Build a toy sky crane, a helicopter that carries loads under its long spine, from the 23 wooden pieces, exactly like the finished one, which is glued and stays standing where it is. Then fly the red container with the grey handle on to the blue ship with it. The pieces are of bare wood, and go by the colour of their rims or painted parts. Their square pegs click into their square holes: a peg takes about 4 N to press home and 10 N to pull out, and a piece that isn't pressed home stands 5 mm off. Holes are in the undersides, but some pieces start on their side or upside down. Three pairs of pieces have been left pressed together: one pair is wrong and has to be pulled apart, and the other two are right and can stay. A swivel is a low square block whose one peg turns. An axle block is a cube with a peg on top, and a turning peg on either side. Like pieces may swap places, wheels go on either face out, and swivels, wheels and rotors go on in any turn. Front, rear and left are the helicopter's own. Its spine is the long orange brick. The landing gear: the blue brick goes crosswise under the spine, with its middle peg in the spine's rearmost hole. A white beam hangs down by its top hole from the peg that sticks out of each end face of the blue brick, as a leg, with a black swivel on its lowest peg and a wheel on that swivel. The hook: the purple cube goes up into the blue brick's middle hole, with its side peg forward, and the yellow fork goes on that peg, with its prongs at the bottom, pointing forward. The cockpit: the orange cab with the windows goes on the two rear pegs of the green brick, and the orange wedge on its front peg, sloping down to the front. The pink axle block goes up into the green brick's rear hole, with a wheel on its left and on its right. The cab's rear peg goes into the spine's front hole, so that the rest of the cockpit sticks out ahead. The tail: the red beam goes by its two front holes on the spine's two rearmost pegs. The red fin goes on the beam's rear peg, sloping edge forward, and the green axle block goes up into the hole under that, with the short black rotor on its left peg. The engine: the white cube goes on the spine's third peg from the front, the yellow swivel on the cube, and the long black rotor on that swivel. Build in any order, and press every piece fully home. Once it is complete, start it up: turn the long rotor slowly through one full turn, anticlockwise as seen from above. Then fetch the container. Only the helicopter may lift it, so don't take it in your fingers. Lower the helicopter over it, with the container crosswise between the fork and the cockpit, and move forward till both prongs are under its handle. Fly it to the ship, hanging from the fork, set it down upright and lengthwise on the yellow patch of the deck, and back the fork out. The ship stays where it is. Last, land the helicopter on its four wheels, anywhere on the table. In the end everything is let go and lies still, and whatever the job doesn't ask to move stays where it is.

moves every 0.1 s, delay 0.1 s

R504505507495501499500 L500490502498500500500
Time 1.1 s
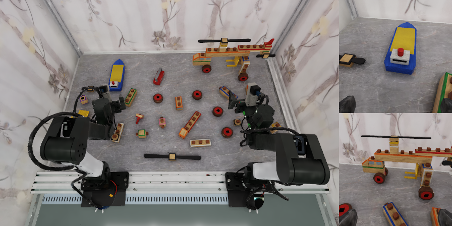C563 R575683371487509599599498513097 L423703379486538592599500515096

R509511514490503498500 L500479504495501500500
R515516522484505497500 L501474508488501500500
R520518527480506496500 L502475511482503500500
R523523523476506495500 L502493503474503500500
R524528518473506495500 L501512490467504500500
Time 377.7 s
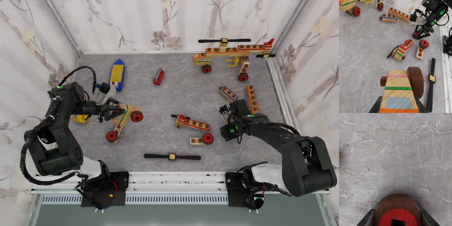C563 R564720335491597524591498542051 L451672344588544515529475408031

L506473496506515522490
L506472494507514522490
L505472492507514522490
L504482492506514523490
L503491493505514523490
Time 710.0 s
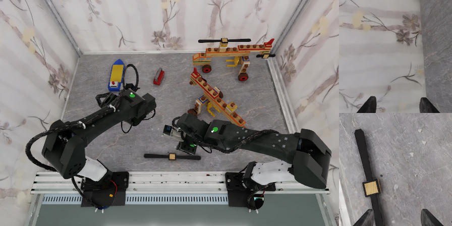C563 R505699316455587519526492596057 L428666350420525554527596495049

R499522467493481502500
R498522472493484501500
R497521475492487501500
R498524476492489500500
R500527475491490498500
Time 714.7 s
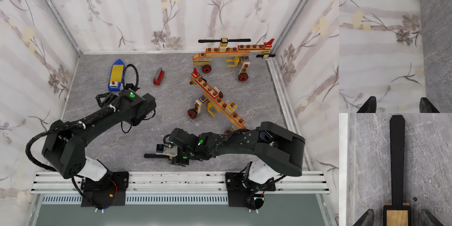C563 R495719306450586505505497600057 L428666350420525554527596495049

R501503500
hold
hold
hold
R500500500500500500460 L492500500500497500500
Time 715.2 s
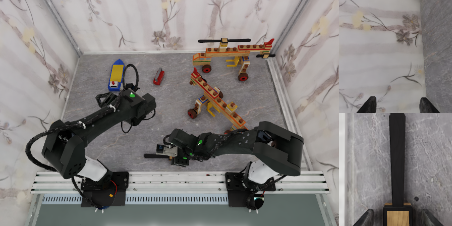C563 R496720306450587505505498600057 L428666350420525554527596495049

R500500500500500500460 L484500499500494500500
R500500500500500500462 L475500498500490500500
R500500500500500500470 L470500497500488500500
R500500500500500500470 L473500496500489500500
R500500500500500500470 L477500496500490500500
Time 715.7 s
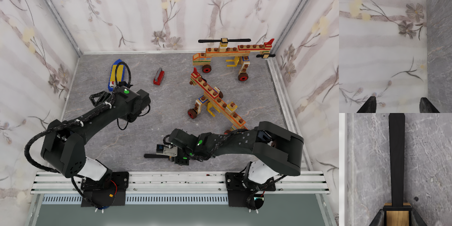C563 R496720306450587505505497600031 L420666350415525545528596498049

R500488499 L487500497500494500500
R501476499 L493500498
R502465510499502499490 L497500499
R500455521499505499490 L498500499
R498461522500505500490 L498500499
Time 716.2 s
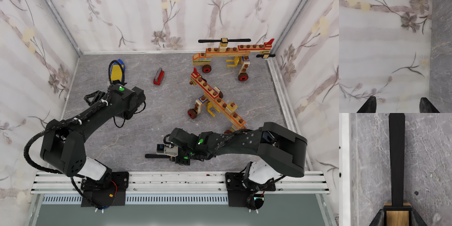C563 R496714308452588505507498600031 L416666350412526540528596500049

R505468526499506499490 L498500499
R512474527497506496490 L498500499
R512470533497507496490 L498500498
R512466536497508498490
R515468532496507497490
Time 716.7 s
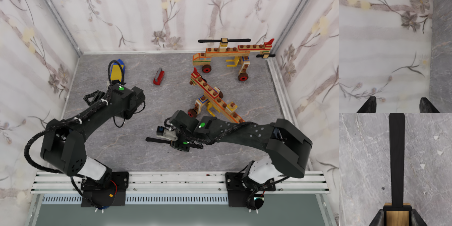C563 R498704322455589511521499598031 L416666350412525539528596501049

R519473528494506496490
R522473527494506495490
R524473525493506496490
R525473523493506496490
R527472521493507496490
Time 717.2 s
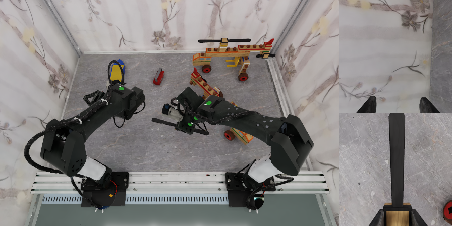C563 R505695335459590513533501594031 L416666349412525539528596501049

R528472519493507497490
R530472517492507497490
R532471514492506498490
R533471512492506498490
R533471510492506498490
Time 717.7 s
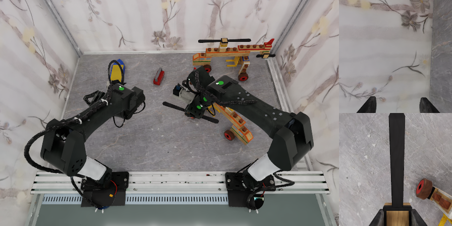C563 R516685346464592514547505588031 L416666349412525539528596501049

R534470507491506498490
R535470504491507499490
R536471502491507499490
R537471498491507500490
R536470496491507500490
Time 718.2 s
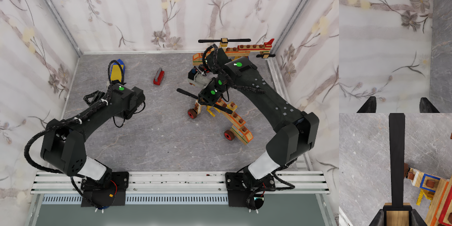C563 R532673354468594514560509579031 L416666349412525539528596501049

R537471493490507501490
R539476491490508502490
R542483489489509502490
R540489487489509502490
R526491487492505503490
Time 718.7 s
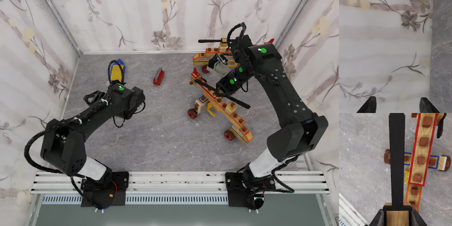C563 R547666356470595512571514569031 L416666349412525539528596501049

R520493488493504504490
R517495488494503504490
R517496489495504504490
R517497489496504504490
R512497488496502504490
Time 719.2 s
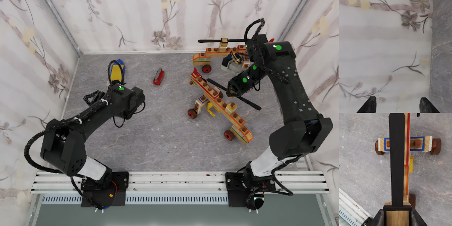C563 R557665356470595510578518560031 L416666349412525539528596501049

R506499485496500504490
R502500484497499504490
R500501483497499503490
R500499485499499503490
R500497487501499503490
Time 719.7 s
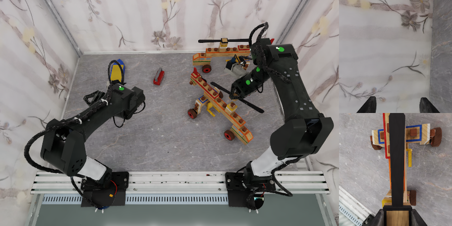C563 R560669353470595506579522557031 L416666349412525539528596501049

R500496488501499503490
R500494490501499503490
R499492492501499503490
R499492492501499503490
R499492491501499503490
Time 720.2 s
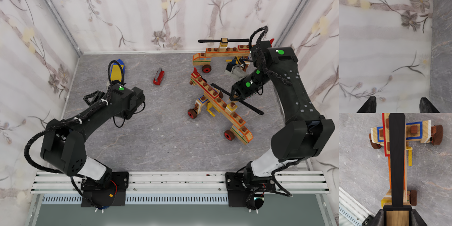C563 R561670353470595507580521557031 L416666349412525539528596500049

R499492491500499503490
R499492491500499503490
R498495493
R499497495
R499499498
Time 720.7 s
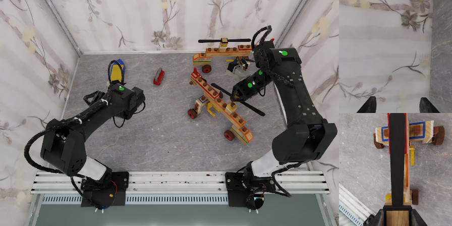C563 R560668351467594507579523557031 L416666349412525539528596500049

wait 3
R500502501
R499505500
R498507499
R498509498
R498508499
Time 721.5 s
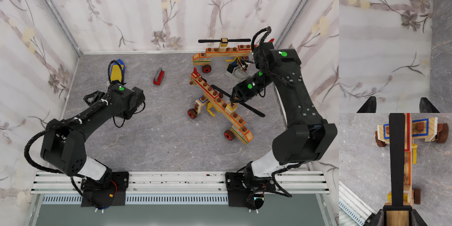C563 R560669350467594506578524557031 L416666349412525539528596500049

R499506501
R499504502
R499503502
R499503502
R499502501
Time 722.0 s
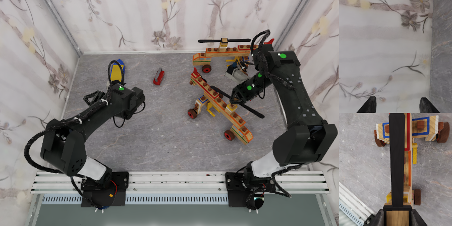C563 R560671350466594507578524557031 L416666349412525539528596500049

R499502501
hold
hold
hold
hold
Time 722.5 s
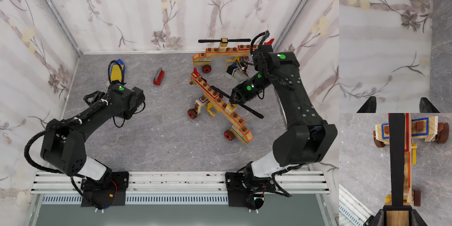C563 R560671350466594507579524557031 L416666349412525539528596500049

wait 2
R500500498
R499501496
R499501494
R499501494
R500500495
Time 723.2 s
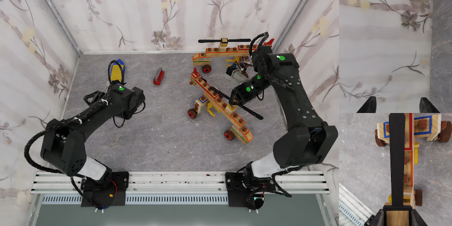C563 R559671349466594507579524557031 L416666349412525539528596500049

R500501495
R500501495
R500501495
R500501495
R500501495
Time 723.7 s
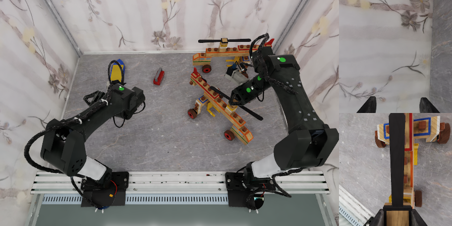C563 R559671349466594509579522557031 L415666349412525539528596500049

R500501496
R500501496
R500501496
R500501496
R500501496
R500501497
R500501497
R500501497
R500500497
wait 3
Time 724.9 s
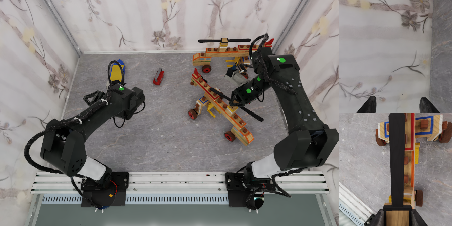C563 R560672347467594507579523557031 L415666349412525539528596500049

R500500502
R500500503
R500500502
R501500501
R502501499501501501490
R502502498
R501503498
R501504498
R501504499
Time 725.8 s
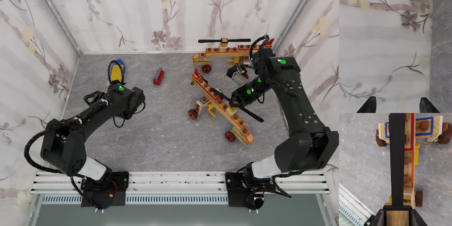C563 R560671347467594509579522557031 L416666349412525539528596500049

R501505499502501500490
R501505499505501500490
R501505499509501499490
R501505499512501498490
R501506499514501497490
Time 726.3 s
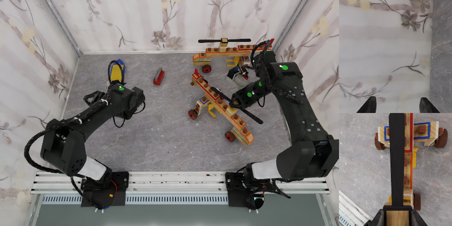C563 R560671346467593517579517559031 L415666349412525539528596500049

R501506500516501496490
R501506502517501496490
R500506504518501497490
R501510504511501497490
R502514503503501498490
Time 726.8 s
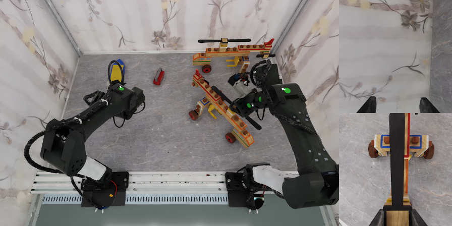C563 R560672344470587538579500561031 L415666349412525539528596500049

R503516502497502498490
R502517499495501498490
R502515499496501500490
R502514498498501501490
R501513498496501502490
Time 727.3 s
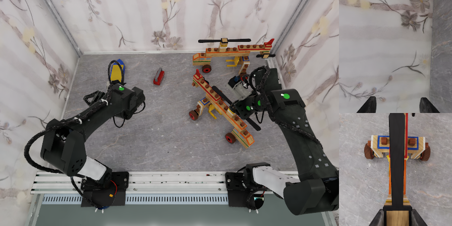C563 R560673345472586543580496560031 L415666349412525539528596500049

R501513498492501502490
R500513498490501500490
R499512498489500497490
R500511497493500495490
R500512497496500494490
